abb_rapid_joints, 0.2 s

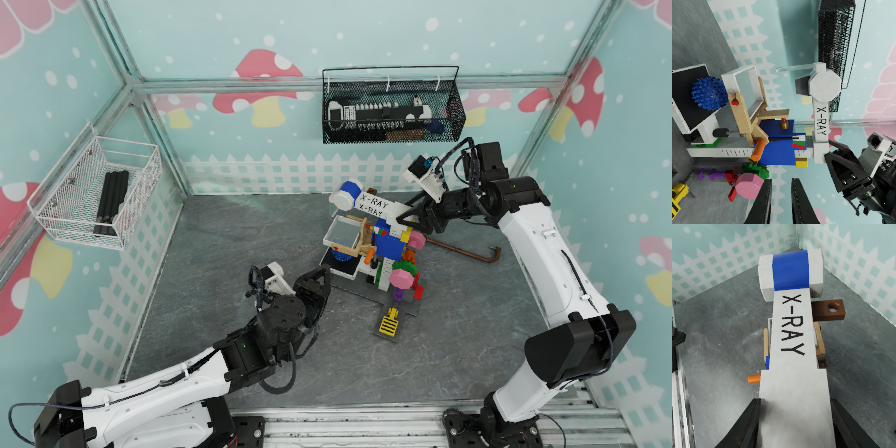R joints 12 96 105 -61 -41 -31, 372 -112 330, 32 74 -59, 87 -48 -13, 49. L joints -60 56 37 10 -36 -87, 255 67 275, 91 -39 -15, 8 -20 98, 17. Camera -121 48 892, 63 -1 -77, -1 -100 0
T_ROB_R: MoveAbsJ [11.6,95.7,105.2,-61.0,-41.4,-30.8], vmax, fine, tool0;
T_ROB_R: g_MoveTo 49.0;
T_ROB_L: MoveAbsJ [-60.0,56.5,36.9,9.6,-35.9,-87.0], vmax, fine, tool0;
T_ROB_L: g_MoveTo 16.9;

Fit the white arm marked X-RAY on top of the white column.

T_ROB_R: MoveAbsJ [10.1,98.2,108.2,-65.0,-44.4,-36.7], vmax, fine, tool0;
T_ROB_R: g_MoveTo 43.2;
T_ROB_L: g_MoveTo 17.0;
